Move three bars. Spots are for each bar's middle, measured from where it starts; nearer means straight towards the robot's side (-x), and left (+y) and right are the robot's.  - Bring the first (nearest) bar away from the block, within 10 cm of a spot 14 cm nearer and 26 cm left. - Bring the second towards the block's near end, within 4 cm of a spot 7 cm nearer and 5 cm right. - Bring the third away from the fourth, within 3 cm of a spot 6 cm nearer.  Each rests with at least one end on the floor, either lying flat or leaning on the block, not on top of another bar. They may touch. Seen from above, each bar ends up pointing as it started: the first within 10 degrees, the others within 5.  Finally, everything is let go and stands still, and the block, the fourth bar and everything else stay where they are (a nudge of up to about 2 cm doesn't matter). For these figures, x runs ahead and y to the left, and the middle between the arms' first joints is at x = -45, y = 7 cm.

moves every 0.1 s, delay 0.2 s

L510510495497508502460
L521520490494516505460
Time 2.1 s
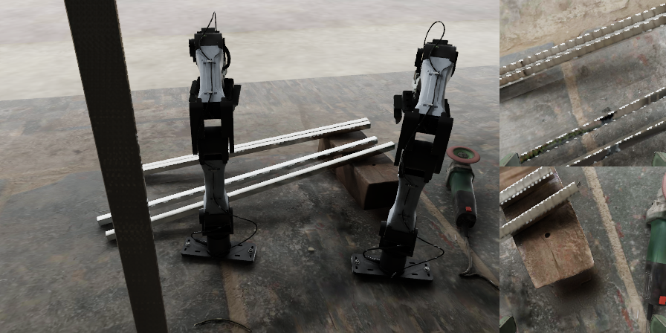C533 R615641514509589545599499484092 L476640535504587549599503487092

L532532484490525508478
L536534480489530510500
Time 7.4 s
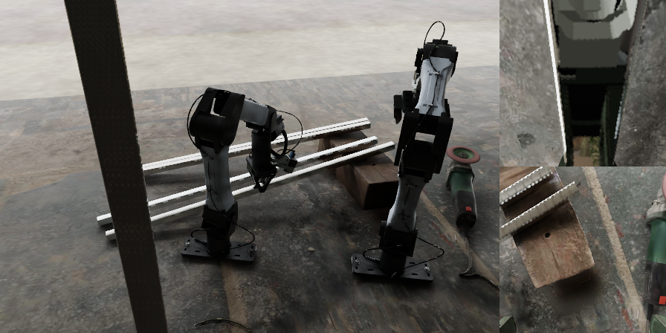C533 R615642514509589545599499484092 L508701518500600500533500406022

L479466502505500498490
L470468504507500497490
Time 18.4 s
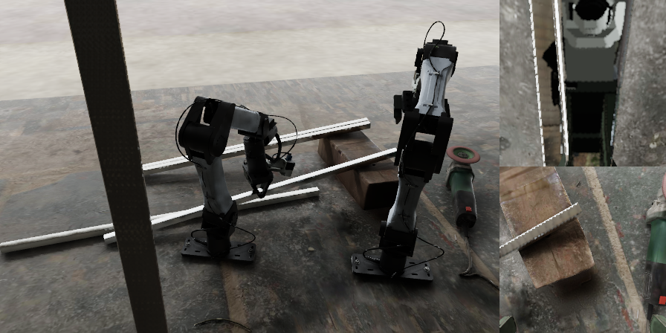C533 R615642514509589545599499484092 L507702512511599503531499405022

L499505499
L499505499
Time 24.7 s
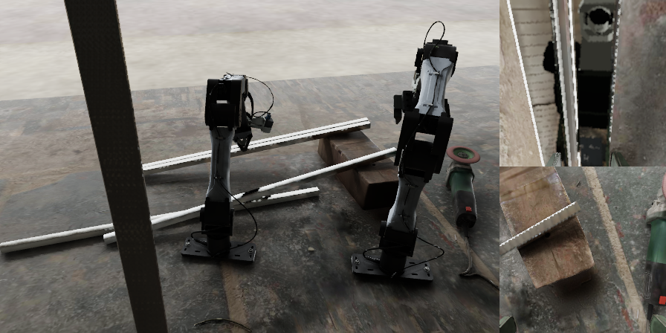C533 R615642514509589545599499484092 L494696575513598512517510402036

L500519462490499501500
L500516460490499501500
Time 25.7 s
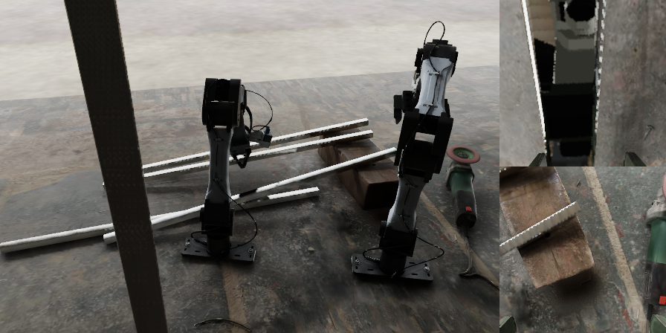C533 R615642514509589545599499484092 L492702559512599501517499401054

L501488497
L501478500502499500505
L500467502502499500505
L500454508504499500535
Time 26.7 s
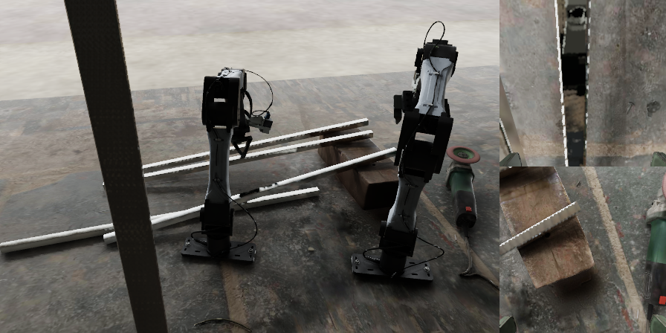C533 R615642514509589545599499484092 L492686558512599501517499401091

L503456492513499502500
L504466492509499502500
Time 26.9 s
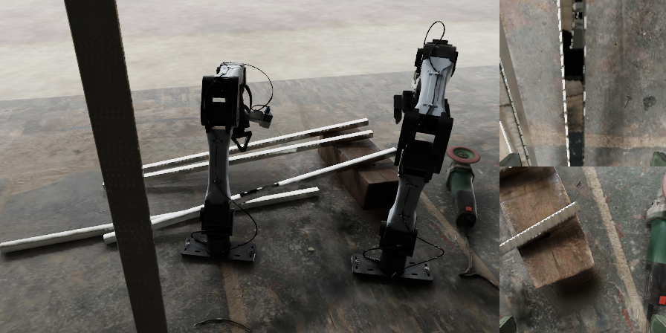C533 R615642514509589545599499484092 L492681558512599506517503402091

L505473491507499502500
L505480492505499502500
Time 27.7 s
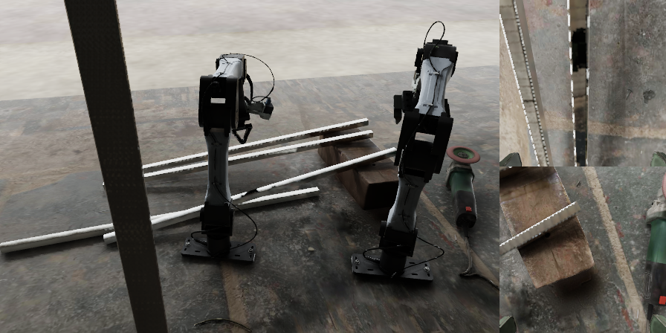C533 R615642514509589545599499484092 L492673557510598514517512402091

L503487493
L503487493
L503487493
L503487493
L503489495
L502494497
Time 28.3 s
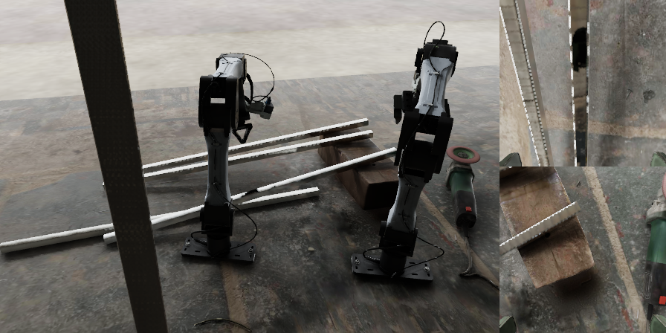C533 R615642514509589545599499484092 L492672556510598516518514403091

hold
hold
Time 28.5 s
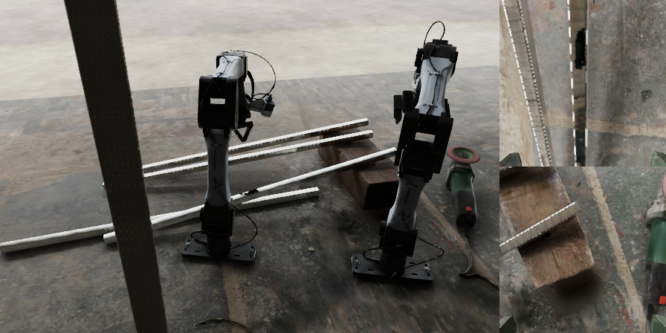C533 R615642514509589545599499484092 L493670555510598516518514403091

hold
hold
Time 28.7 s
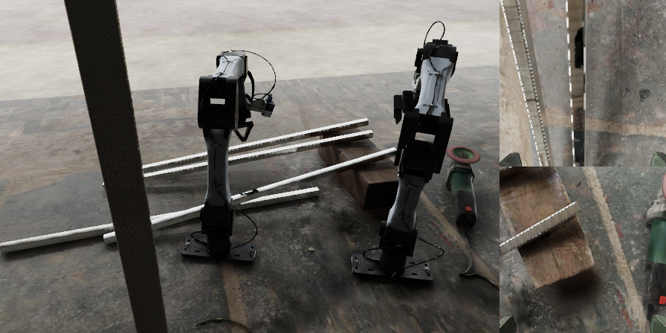C533 R615642514509589545599499484092 L493670555510598516518514403091

hold
hold
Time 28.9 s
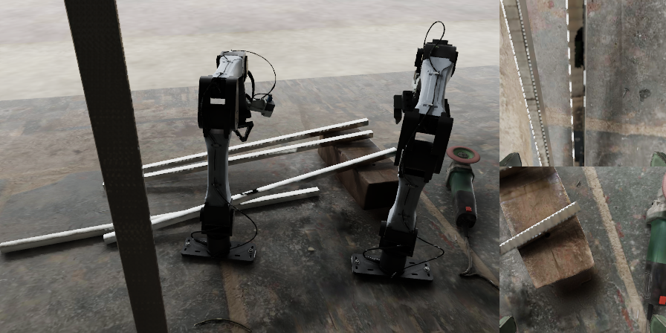C533 R615642514509589545599499484092 L493670555510598516518514403091

hold
hold
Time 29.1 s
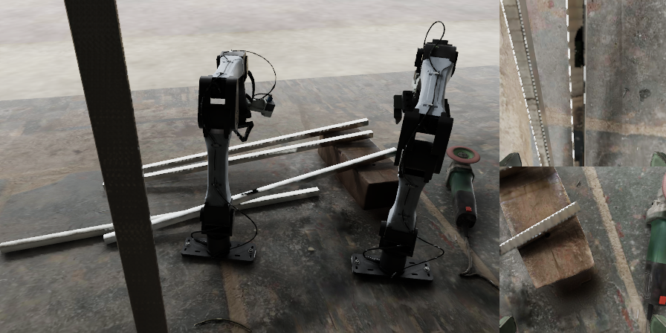C533 R615642514509589545599499484092 L493670555510598516518514403091

hold
hold
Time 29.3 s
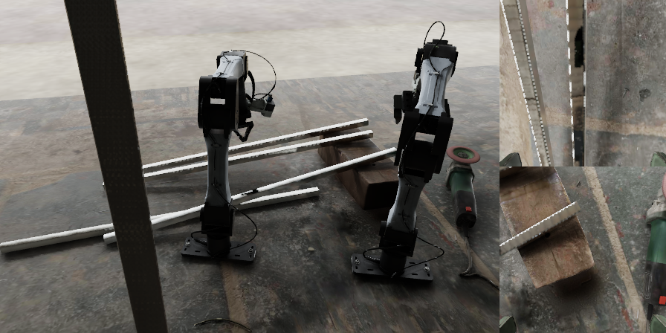C533 R615642514509589545599499484092 L493670555510598516518514403091

hold
hold
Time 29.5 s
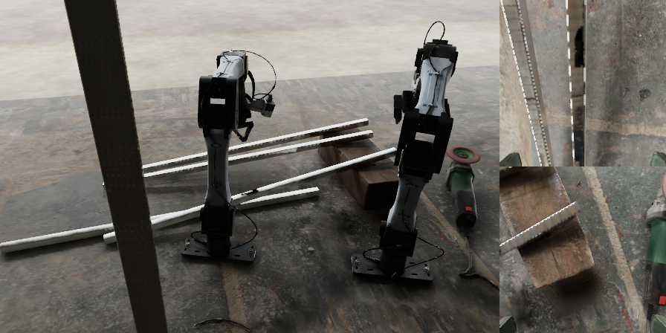C533 R615642514509589545599499484092 L493670555510598516518514403091

hold
hold
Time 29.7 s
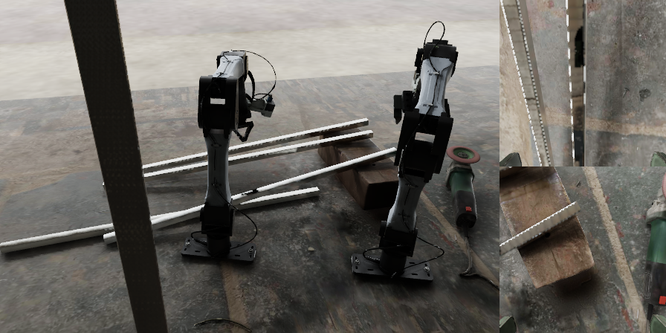C533 R615642514509589545599499484092 L493670555510598516518514403091

hold
hold
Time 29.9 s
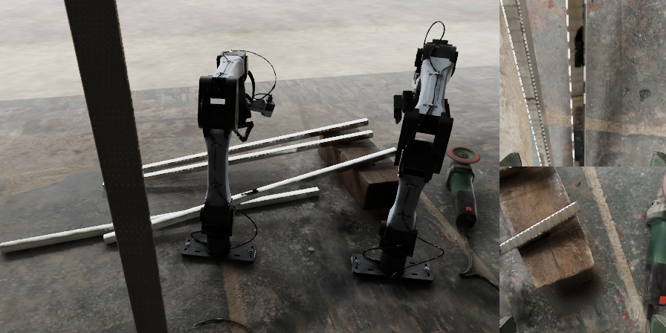C533 R615642514509589545599499484092 L493670555510598516518514403091

done
